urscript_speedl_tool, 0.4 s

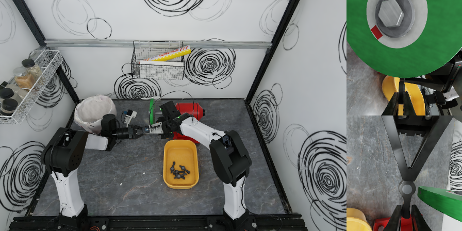R -70 748 535, -51 78 37, -18 -52 84, 16. L -127 749 528, 97 14 22, 23 -86 -46, 8. Camera 883, 1 76 64, 100 -1 0

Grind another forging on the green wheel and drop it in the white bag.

speedl(in_tool([-0.003, 0.013, -0.001, 0.00, -0.01, 0.00]), a=5) # right
rq_move(255) # right
speedl(in_tool([0.014, 0.000, 0.002, 0.00, 0.00, 0.00]), a=5) # left
rq_move(255) # left
